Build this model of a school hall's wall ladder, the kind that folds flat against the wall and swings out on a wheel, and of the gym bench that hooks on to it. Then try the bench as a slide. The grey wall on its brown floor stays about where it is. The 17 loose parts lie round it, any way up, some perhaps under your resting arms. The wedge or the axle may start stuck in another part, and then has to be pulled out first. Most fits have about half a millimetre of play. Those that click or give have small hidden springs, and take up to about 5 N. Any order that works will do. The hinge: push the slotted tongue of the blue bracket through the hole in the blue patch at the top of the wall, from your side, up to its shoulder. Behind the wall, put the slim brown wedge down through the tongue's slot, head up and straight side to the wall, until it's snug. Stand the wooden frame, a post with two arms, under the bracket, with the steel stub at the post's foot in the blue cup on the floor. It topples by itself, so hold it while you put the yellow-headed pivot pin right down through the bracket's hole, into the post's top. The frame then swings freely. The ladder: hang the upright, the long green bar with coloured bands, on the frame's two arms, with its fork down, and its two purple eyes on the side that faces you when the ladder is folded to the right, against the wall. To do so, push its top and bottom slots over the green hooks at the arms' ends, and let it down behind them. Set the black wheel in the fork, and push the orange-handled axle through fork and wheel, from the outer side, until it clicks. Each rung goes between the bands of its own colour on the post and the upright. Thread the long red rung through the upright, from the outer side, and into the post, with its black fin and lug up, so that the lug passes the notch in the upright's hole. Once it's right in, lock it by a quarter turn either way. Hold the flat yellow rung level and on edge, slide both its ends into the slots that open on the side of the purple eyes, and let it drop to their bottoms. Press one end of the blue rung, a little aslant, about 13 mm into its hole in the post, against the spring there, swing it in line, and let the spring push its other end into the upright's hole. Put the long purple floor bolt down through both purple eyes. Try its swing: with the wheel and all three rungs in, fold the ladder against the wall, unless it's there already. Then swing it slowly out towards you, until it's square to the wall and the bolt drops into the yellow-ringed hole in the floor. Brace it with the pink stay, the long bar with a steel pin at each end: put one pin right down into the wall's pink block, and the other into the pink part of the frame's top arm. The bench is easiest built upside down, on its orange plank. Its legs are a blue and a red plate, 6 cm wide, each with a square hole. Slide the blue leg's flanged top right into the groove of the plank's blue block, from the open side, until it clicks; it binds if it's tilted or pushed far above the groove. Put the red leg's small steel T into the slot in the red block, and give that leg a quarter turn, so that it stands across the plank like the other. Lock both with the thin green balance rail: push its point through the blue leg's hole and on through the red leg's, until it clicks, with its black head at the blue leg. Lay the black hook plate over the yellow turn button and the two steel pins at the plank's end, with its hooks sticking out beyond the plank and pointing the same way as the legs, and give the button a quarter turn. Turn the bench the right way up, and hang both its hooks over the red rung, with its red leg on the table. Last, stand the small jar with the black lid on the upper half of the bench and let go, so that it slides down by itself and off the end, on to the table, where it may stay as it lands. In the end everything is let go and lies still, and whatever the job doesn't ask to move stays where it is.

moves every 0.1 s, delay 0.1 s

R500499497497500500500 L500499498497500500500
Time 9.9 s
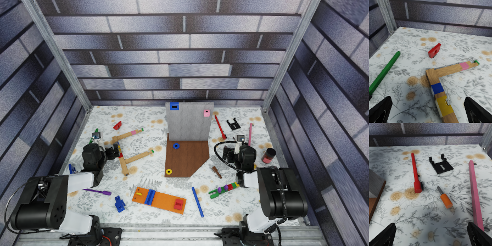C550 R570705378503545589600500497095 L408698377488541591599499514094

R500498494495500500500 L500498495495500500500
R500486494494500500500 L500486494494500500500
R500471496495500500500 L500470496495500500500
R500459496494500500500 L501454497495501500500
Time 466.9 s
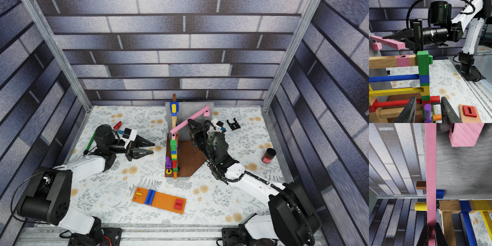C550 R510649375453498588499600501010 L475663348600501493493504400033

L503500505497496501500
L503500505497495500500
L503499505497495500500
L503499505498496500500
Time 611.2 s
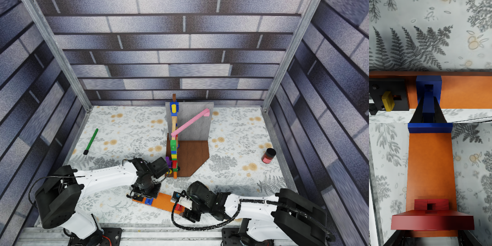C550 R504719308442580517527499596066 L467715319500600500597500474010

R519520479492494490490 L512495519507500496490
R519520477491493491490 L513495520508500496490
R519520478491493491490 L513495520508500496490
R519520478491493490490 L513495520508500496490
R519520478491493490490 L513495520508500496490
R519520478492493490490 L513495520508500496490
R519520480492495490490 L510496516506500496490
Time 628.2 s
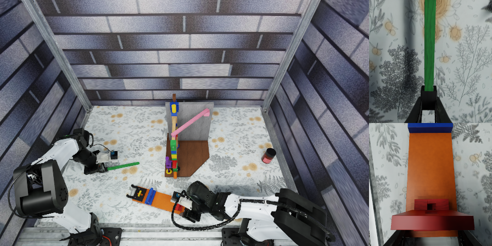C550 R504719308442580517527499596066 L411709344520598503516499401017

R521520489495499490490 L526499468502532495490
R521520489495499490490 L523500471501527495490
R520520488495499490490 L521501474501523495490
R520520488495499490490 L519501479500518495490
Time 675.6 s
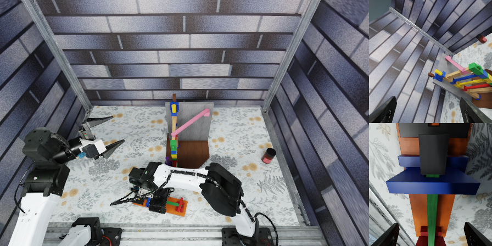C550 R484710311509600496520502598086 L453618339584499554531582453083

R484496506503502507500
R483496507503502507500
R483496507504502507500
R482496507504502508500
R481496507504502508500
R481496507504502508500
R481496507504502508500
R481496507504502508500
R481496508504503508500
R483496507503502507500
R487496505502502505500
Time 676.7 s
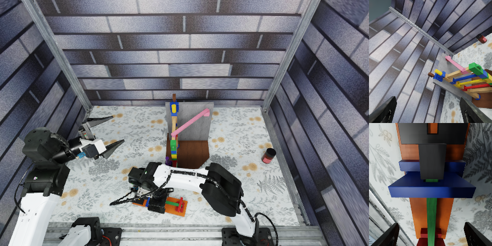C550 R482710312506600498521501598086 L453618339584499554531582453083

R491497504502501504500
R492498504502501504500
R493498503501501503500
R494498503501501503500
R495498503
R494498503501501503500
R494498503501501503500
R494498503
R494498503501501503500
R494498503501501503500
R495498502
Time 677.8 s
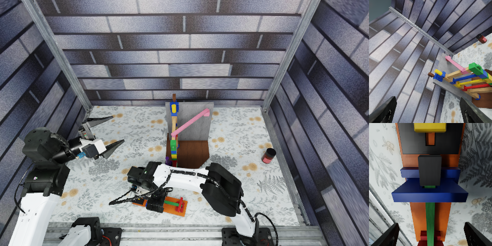C550 R481710312504600499521500598086 L453618339584499554531582452083

R496498502
R498498501
R498498501
R499498501
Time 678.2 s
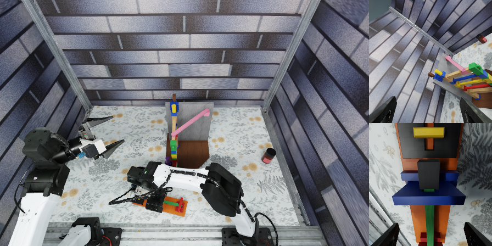C550 R480710312503600499522500598086 L453618339584499554531582452083

R499498501
R499498501
R499498501
R499498501
R499498501
R493505502501500503507
R489510502502500505508
R488513502502500505500
R495517500
R500519498
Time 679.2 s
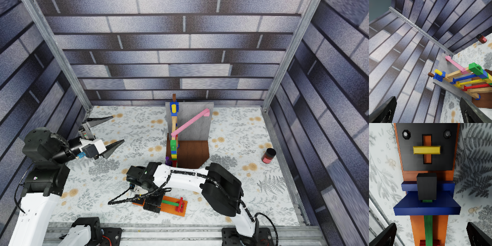C550 R477711314497600501522499597093 L453618339584499554531582452083

R503519496499499498500
R504518496499499497500
R504517496499499497500
R505516496499499497500
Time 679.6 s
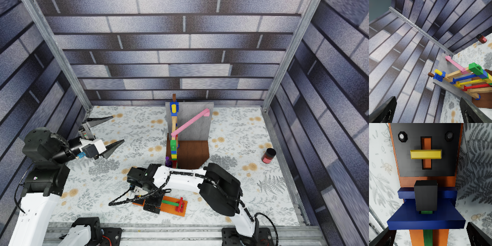C550 R476714314497600501522499597093 L453618339584499554531582452083

R506516495499499497500
R506514496499499497500
R506513495499499497500
R505511496499499497500
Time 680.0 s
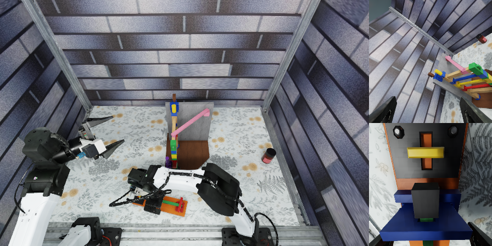C550 R477716314497600501522499597093 L453618339584499554531582452083

R506511496499499497500
R506510496499499497500
R506510496499499497500
R506510496499499497500
R506510496499499497500
R506510496499499497500
R506509496499499497500
R506509496499499497500
R505508496499499497500
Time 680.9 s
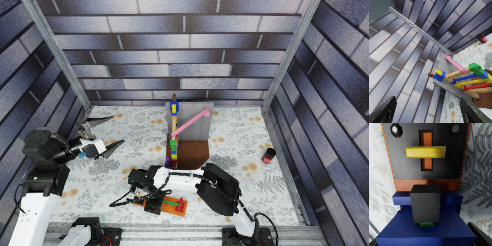C550 R477717314498600501522500597093 L453618339584499554531582452083

R504506496
R504506497
R504505497
R504505497
R504505497
R504505497
R504505497
R503505497
R502503498
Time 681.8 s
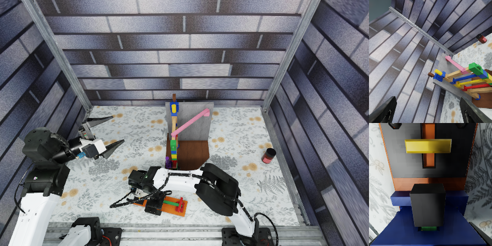C550 R478718313499600500522500598093 L453618339584499554531582452083

R501502499
R501500500
R501500500500500500460
R501500500500500500460
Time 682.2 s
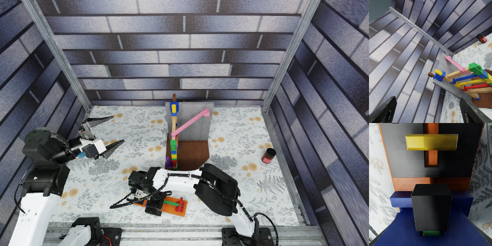C550 R478719313500600500522500598075 L453618339584499554531582452083

R501500500500500500460
R501500501500500500460
R501500501500500500460
R501500501500500500460
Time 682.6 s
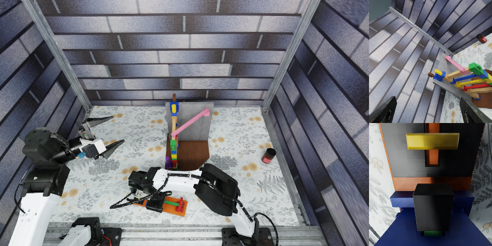C550 R478719312500600500522500598066 L453618339584499554531582452083

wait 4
R503491499499500499490
R506483498499500498490
R505471498499499498490
R505460498499498499490
R513454493496492501490
R519452490494486504490
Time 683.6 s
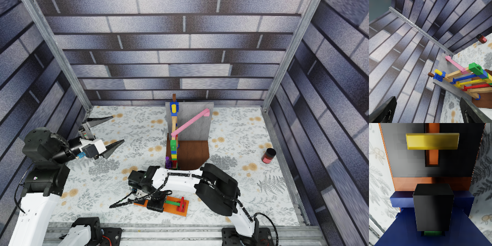C550 R480716312504600498520501598066 L453618339584499554531582452083

R525449481490477511490
R529450474486470517490
R516448475488467527490
R499444477491466537490
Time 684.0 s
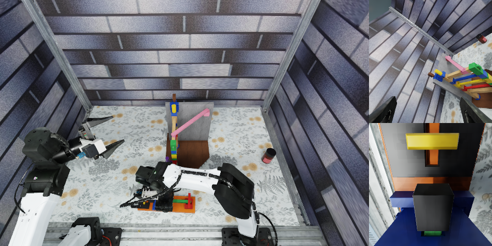C550 R490705307497599489497511599066 L453618339584499554531582452083

R477438485496469544490
R462432492500472549490
R454425499504476551490
R453421503507478551490
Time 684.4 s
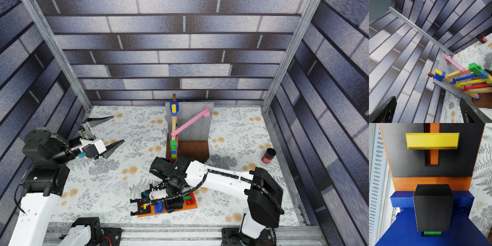C550 R486691304466592482469507595066 L453618339584499554531582452083

R456415505509480551490
R459409507511482551490
R464403508513483550490
R468398509515484550490
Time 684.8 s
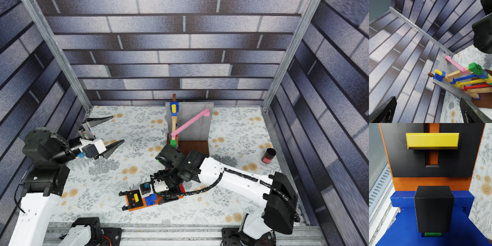C550 R477675308437575482458486590066 L453618339584499554531582452083

R474393509518484550490
R478387509520485551490
R485381508523485551490
R491376507526486551490
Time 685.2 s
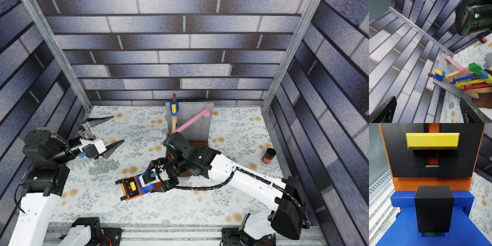C550 R472657314417552483459462583066 L453618339584499554531582452083

R499377505528486549490
R504377502530487547490
R509383499530488544490 L502497493500504499500
R512388495531489541490 L505493486499508498500
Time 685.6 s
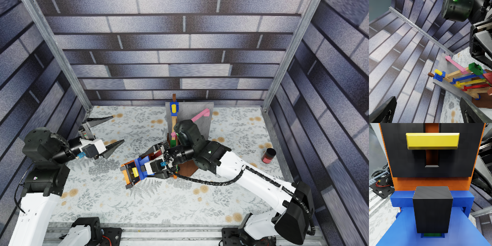C550 R471638320405527485471438573066 L453618339584499554531582452083

R514400492529490537490 L509489476501514498500
R515408491528491533490 L513484467503518497500
R515419489525493529490 L517481459505523498500
R514427488523494526490 L520480454507526499500
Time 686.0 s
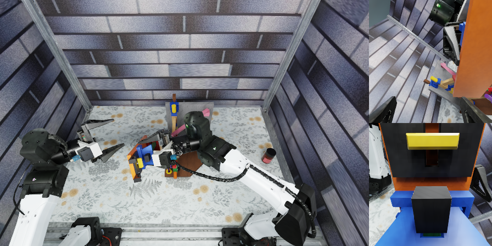C550 R472625323402510483482423562066 L455615332591497542527581448083

R512437487519495522490 L522482457508527500500
R512445487515495518490 L523484460508527501500
R511452488513496515490 L522485469508524501500
R511457489511497513490 L521486476507520501500
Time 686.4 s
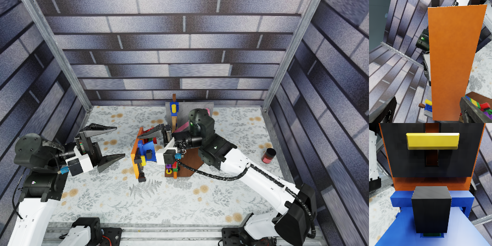C550 R472620322402503481487418555066 L462611320598495517513585449083

R510459490510498512490 L519486483507515500500
R510460490510498511490 L518487486507511499500
R510461490510498511490 L512490490506507499500
R510461490510499511490 L508492494506503499500
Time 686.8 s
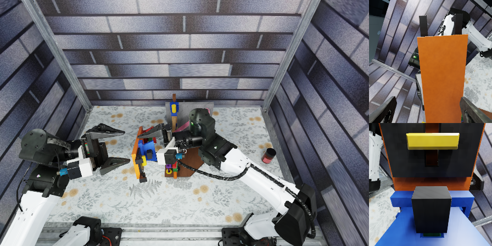C550 R472619322402502480487417555066 L468608315600495501505587450083

R510461491510499511490 L505493498505501499500
R510461491510499511490 L504493499504500499500
R510461491510499511490 L504495500
R510461491510499511490 L503495501
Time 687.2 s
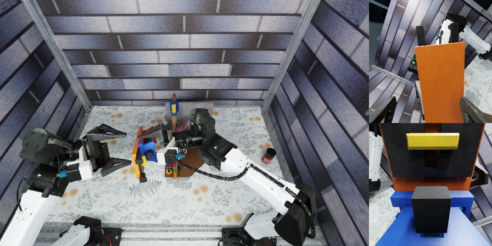C550 R472619322402502480487417555066 L468607314600494500505588453083

R510461491510499511490 L503496502
R509462491509499511490 L502496502
R509466491508499510490 L502496502
R506477493506499507490 L502497502
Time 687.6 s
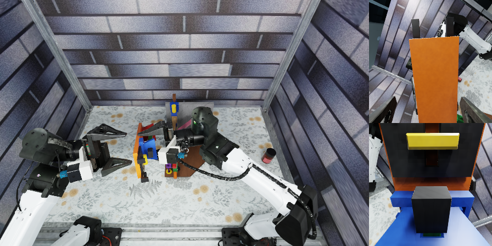C550 R474613321402497479492414550066 L469607313600494500505588453083

R503488497503499504490 L502497502
R501494499 L502497502
R500495500 L502497502
R500495501 L502497502
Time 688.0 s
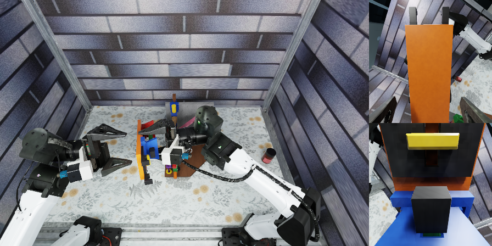C550 R475611320403495478494413548066 L469607314600494500505588453083

R500495501 L502497502
R500495501 L501498501
R500495501
R500496501
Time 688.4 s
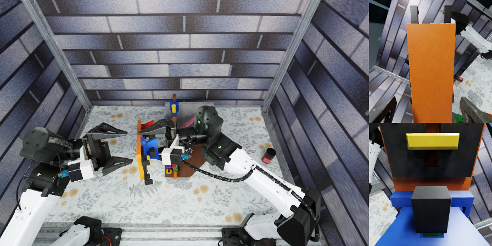C550 R475611319403495478494413548066 L469607314600494501506589454083

R500496501
R500497501
R500497501
R500498501
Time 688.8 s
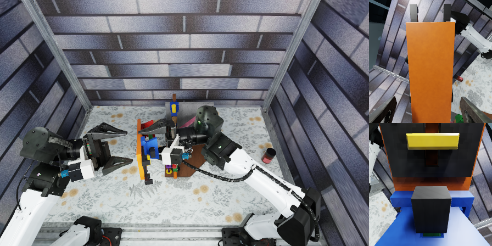C550 R475610319403494478495412548066 L469606314600494501506589454083

R500498501
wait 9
L505501503499499500500
L511502506498497500500
L516501505
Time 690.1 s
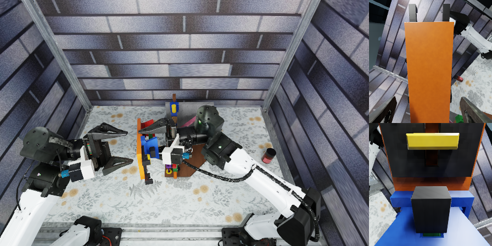C550 R475609319403494478495412547066 L471606313600493500506589454083

L517502506498497501500
L514502507499497501500
L512503507
L510503506499498500500
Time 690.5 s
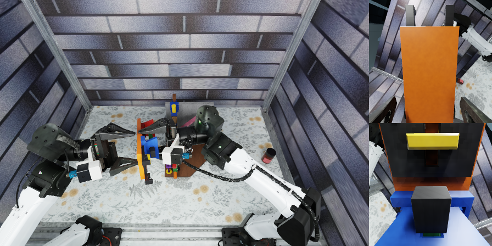C550 R475609319403494478495412547066 L476606313600494500506588453083

L510502504
L509501504
L508500503500500500500
L506500503
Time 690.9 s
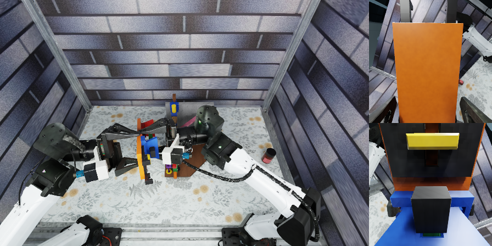C550 R475609319403494478495412547066 L479606313600494500506588453083

L504499502
L503500501
L502500500500501500500
L502500500
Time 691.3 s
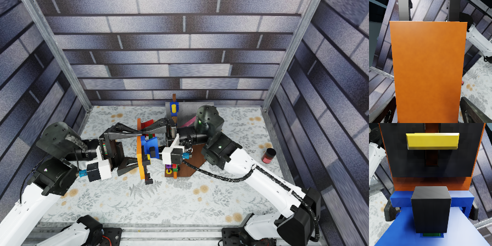C550 R475609319403494478495412547066 L480606313600494500506588453083

L502500501
hold
hold
hold
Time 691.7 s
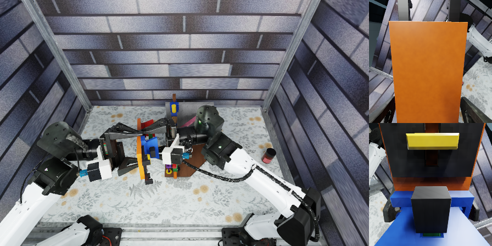C550 R475609319403494478495412547066 L480606314600494500506588452083

hold
L501500500501500500460
L500499500501500500460
L500499500501500500460
L500500500500501500460
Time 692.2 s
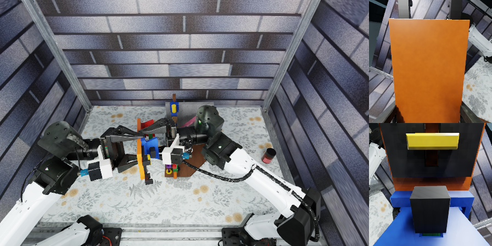C550 R475609319403494477495412547066 L480606314600494500505588452066

L500500499500501500460
hold
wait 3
R499500500500501500525 L500499499501501500490
R499499500500500500525 L499498499502500499490
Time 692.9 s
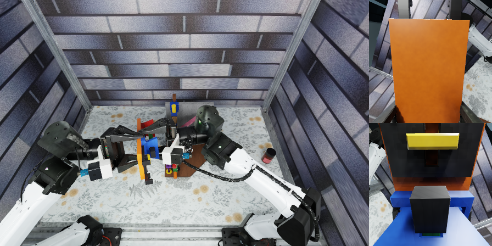C550 R475609319403494478495412547067 L480606314600494500505588452066

R499499500500500500522 L499495498503500499490
R499506499498499498500 L498490497505500497490
R499507499498499498500 L497489497506499497490
R499507499498499498500 L497487496507499496490
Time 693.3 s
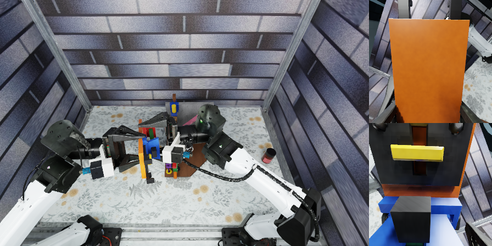C550 R475607320403492479498411546089 L481607314600495499504587451066

R507508498498497497500 L497487496507499496490
R516509497498496497500 L497487496507499497490
R530510498497495497500 L497488496507499497490
R542511500497495497500 L497488496506500497490
R538512500484498494500 L497490496506500497490
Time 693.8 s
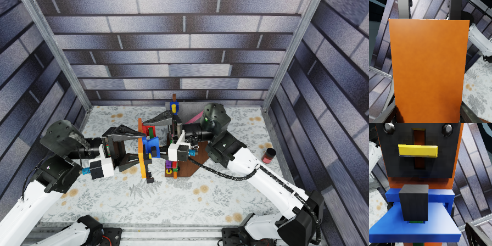C550 R483605323402490481500410544089 L481607315600495500505587451066

R525518499470499490500 L497489496506500497490
R512522495458499488500 L497489496506500497490
R505524494451499486500 L497489496506500497490
R503525494447499485500 L497489496506500497490
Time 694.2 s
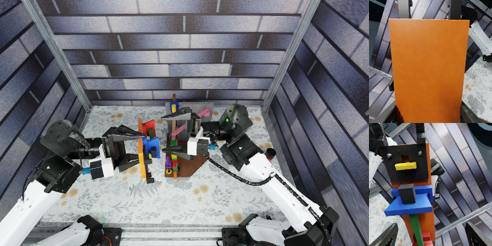C550 R491602321402489483499422562089 L481607315600495500505587451066

R502524495445501485500 L497489496506500497490
R502525496447502485500 L497489496506499497490
R501525495448502485500 L497489496506499497490
R499525496451501486500 L497489497506499497490
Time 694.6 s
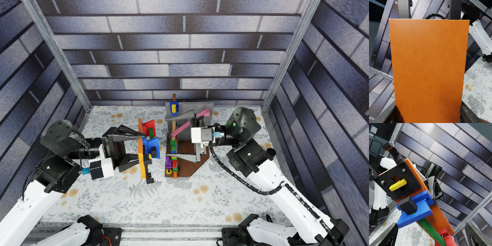C550 R494601318401489490496453588089 L481607314600495499504587452066

R497524496453501486500 L497489497506499497490
R496521496455501487500 L497489496506499497490
R497519494457501487500 L498490496506500497490
R498518493458501488500 L498490497505499497490
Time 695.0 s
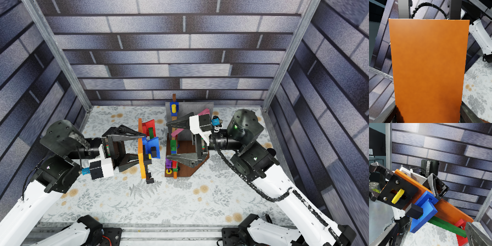C550 R494601316400493494495488599089 L481606314600494499505588452066

R499519492458501488500 L497490497505499497490
R498519492459501488500 L497491497505499497490
R498519492461501488500 L497491497505499497490
R498518493466501488500 L498491497505499498490
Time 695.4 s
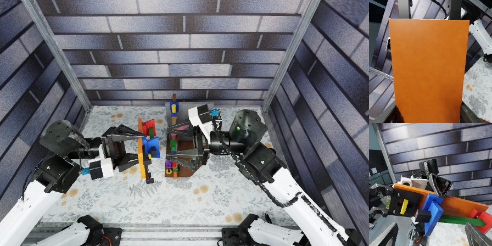C550 R494599313400496497497520598089 L481606314600494499505588453066

R498518494470500489500 L498492497504499498490
R498519495477499490500 L498492497504499498490
R497521496482499491500 L497492497504499498490
R496522497487498492500 L497492497504499498490
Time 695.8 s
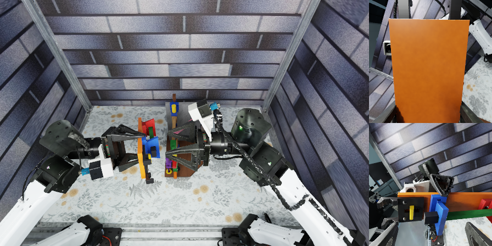C550 R495598312400499499499538592089 L481606314600494499505588453066

R496521497490498493500 L498492497504499498490
R497520498492498494500 L498492497504499498490
R496520497493498494500 L498492497504499498490
R497520497494498494500 L498492497504499498490
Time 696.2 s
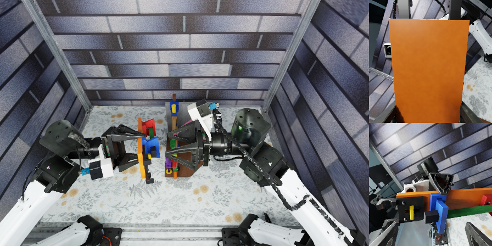C550 R495598312400499500499542591089 L481606314600494499505588453066

R497520497494498494500 L497492497504499498490
R497520498494498494500 L498492497504499498490
R497520498494497494500 L498493498504499498490
R497520498495497494500 L498494499503499498490
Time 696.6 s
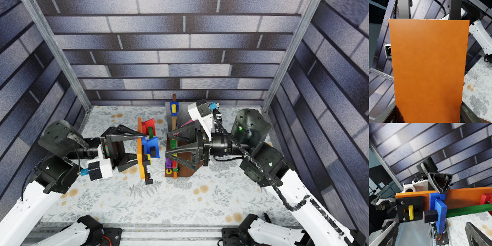C550 R495598311400499500500542591089 L480605314600493499506588454066

R497520498495497494500 L499495499503499498490
R496520497495497494500 L499495499503499498490
R496520497495497494500 L499496500
R497520498495497494500 L499496500
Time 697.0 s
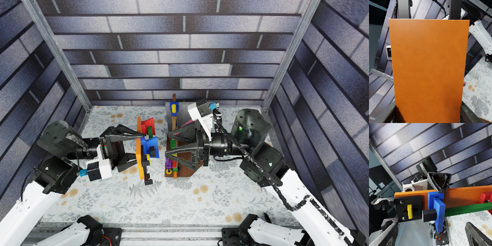C550 R495598311400499500500542591089 L480605314600493499506589455066

R497520498495497494500 L499497500
R497520498495497494500 L499497500
R496520497495497494500 L499497500
R496520497495497494500 L499497500
R497519498495498494500 L499498500
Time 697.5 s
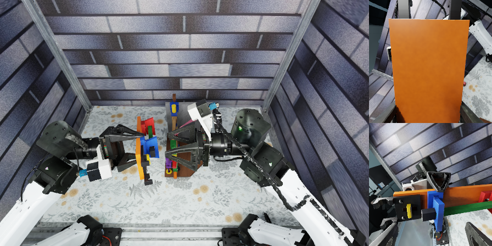C550 R495598311400500500500543590089 L480605313600493499506589455066

R497518498496498494500 L499498500
R497517498496498495500 L499498501
R497516498496497495500
R497515498497497496500
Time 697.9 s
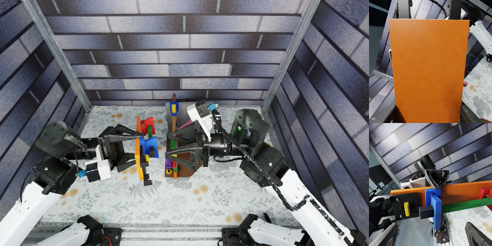C550 R495599311400501500500544590089 L480604313600492499507590456066

R497515498497497496500
R497515498497498496500
R497515498497498496500
R497515498497498496500
R497515498497498496500
